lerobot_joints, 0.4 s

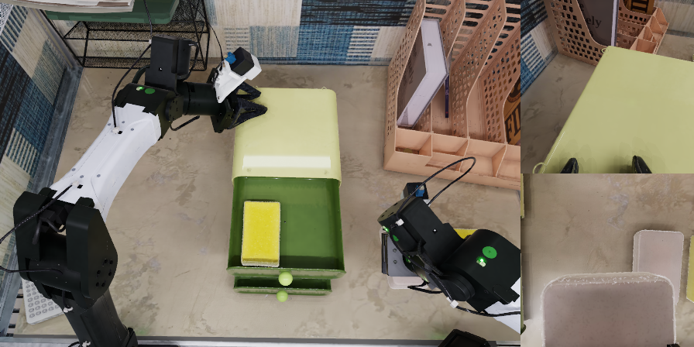R joints 41 62 54 -67 18 38, 196 -209 161, 38 -6 -92, 0 -100 6, 61. L joints -14 111 95 -27 51 36, 455 60 239, 26 -86 -43, -96 -29 1, 35. Camera 10 40 858, 43 2 -90, 2 -100 -1
{"right_j1.pos": 41.2, "right_j2.pos": 61.9, "right_j3.pos": 54.4, "right_j4.pos": -66.5, "right_j5.pos": 17.7, "right_j6.pos": 37.7, "right_grip.pos": 65, "left_j1.pos": -13.7, "left_j2.pos": 110.9, "left_j3.pos": 95.1, "left_j4.pos": -26.9, "left_j5.pos": 50.5, "left_j6.pos": 36.1, "left_grip.pos": 38}

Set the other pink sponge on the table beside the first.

{"right_j1.pos": 39.5, "right_j2.pos": 63.0, "right_j3.pos": 42.8, "right_j4.pos": -48.1, "right_j5.pos": 17.0, "right_j6.pos": 36.2, "right_grip.pos": 59, "left_j1.pos": -13.7, "left_j2.pos": 112.0, "left_j3.pos": 93.8, "left_j4.pos": -29.8, "left_j5.pos": 48.0, "left_j6.pos": 35.3, "left_grip.pos": 38}
